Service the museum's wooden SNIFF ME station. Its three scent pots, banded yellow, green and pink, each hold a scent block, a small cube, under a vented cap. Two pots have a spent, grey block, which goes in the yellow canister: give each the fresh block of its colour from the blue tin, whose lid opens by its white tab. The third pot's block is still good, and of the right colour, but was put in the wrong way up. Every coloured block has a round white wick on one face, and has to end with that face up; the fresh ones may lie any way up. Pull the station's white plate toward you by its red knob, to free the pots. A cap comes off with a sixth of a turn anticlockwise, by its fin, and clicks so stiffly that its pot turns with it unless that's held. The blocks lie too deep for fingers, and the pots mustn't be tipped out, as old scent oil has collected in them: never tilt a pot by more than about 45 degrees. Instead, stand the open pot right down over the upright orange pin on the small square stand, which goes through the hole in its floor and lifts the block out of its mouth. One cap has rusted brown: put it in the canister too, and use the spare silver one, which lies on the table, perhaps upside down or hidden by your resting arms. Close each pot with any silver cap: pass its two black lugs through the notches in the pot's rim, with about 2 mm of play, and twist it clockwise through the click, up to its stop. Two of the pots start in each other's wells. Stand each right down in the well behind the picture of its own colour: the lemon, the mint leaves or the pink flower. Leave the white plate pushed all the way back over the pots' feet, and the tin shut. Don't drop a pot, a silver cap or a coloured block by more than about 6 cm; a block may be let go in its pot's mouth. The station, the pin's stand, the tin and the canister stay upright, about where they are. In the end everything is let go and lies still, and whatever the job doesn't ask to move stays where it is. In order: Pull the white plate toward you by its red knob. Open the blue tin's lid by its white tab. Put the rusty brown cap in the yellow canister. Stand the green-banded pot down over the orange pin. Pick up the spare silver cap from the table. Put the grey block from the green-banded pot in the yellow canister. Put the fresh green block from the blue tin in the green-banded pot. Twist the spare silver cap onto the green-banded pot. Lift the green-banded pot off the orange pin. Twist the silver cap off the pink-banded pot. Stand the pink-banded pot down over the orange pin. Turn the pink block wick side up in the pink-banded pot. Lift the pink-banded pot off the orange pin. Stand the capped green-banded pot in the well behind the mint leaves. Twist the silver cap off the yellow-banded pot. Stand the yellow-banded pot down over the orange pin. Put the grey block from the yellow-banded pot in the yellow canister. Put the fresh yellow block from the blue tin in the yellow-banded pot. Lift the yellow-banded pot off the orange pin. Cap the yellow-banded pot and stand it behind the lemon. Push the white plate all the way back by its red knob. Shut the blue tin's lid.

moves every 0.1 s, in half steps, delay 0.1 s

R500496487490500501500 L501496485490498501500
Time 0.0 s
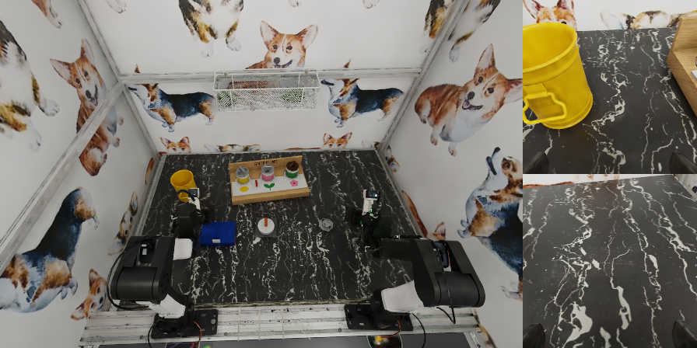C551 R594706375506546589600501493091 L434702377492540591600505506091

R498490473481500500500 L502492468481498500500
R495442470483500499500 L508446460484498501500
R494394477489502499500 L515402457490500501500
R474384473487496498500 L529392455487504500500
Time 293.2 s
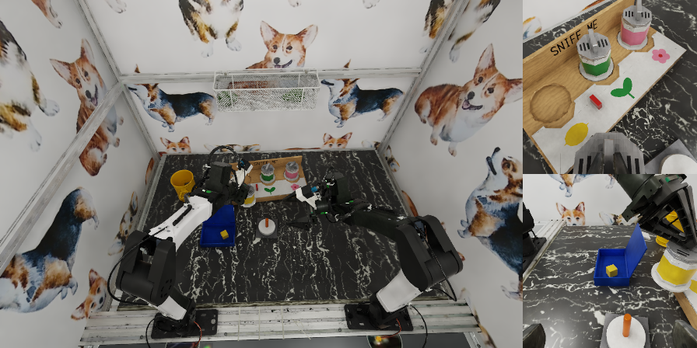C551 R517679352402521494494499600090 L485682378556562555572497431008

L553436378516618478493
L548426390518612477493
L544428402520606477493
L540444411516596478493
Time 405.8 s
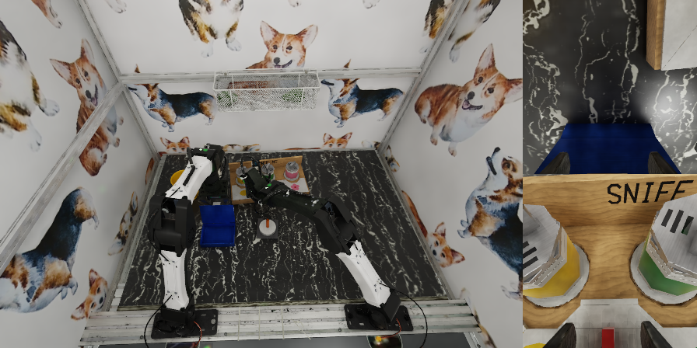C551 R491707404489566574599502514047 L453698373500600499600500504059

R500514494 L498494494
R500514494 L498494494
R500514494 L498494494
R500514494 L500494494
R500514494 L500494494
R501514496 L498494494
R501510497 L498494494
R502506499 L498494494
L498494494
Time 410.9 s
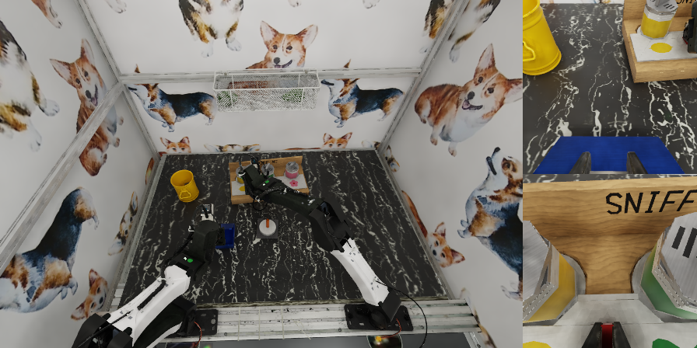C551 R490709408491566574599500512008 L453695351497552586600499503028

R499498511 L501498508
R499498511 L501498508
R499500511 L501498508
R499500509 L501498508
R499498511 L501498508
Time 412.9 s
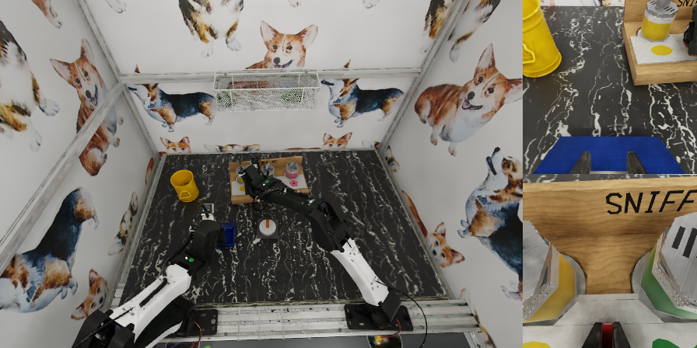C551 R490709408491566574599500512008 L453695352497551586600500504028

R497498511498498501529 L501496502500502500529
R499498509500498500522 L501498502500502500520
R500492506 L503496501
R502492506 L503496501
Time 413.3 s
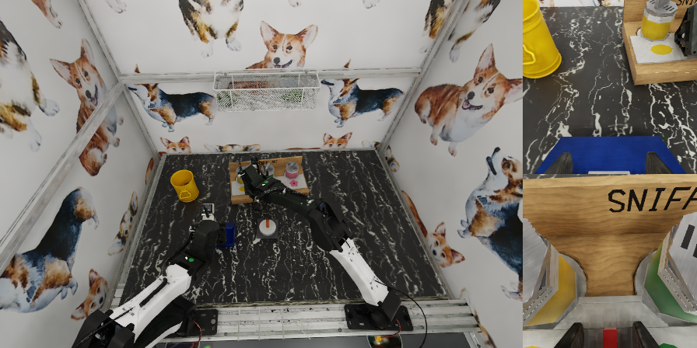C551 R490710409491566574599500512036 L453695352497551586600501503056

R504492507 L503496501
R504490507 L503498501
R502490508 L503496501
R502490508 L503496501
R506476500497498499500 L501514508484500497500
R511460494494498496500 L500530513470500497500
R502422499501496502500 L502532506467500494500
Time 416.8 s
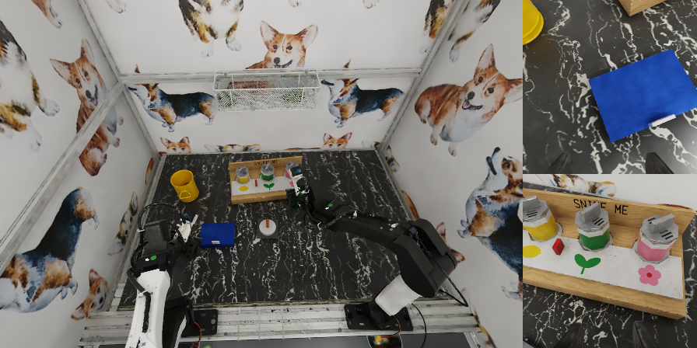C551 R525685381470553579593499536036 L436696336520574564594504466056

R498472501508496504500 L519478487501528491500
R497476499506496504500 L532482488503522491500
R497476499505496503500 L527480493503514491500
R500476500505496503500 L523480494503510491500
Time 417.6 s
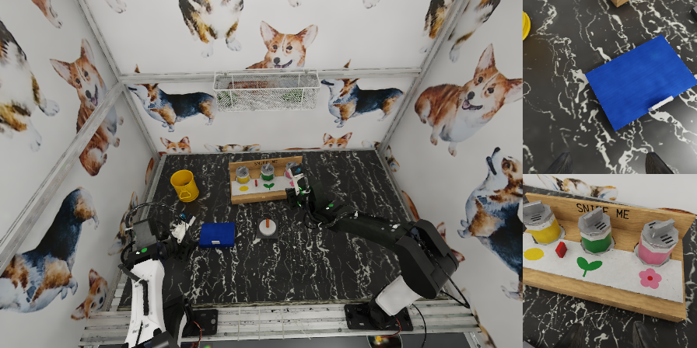C551 R525684381469552580593499537036 L435696335527576559589503455056

R498478501505498503500 L518480498503504491500
R500480500 L516480499503504491500
R500482500 L516480499503504491500
R501482502 L515482499503504489500
R500482500 L516482499503504489500
R500482500 L516482499503504489500
R500482500 L516482499503504491500
R501482502 L516482499501504489500
R501482502 L516482499501504489500
R500484500 L516482499503504491500
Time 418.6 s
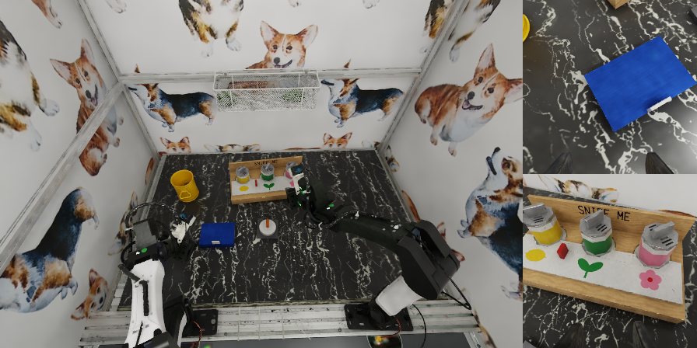C551 R525683381468551580593499538036 L435696335528575559589503455056

R498486501 L516482499503504491500
R498486501 L515482499503504491500
R501486502 L515482499503504491500
R501486502 L515482499503504489500
R500486500 L516482499503504491500
R498486501 L516482499503504489500
R498486501 L516482499503504491500
R498488501 L516482499503504491500
R498488501 L516482499501504489500
R501488502 L515482499501504491500
R501488502 L515482499503504491500
R501488502 L515482499503504491500
R498488501 L515482499503504491500
R498488501 L516482499501504489500
R498488501 L516482499503504489500
R498490501 L515482499501502491500
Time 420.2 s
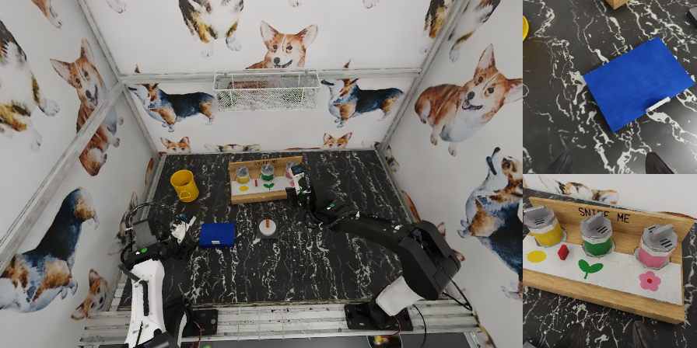C551 R525683381468551580593499538036 L436696335529575559589503454056

R498490501 L512486498501502491500
R498490501 L512486498502502493500
R498490501 L510486499502502493500
R498490501 L512486498502502493500
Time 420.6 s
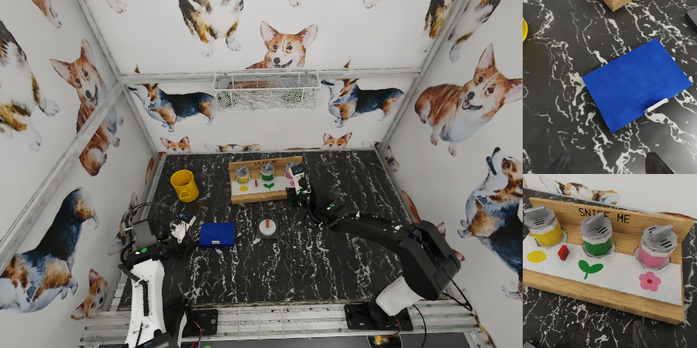C551 R525682381468551580593499538036 L436695335529575560589502454056

done
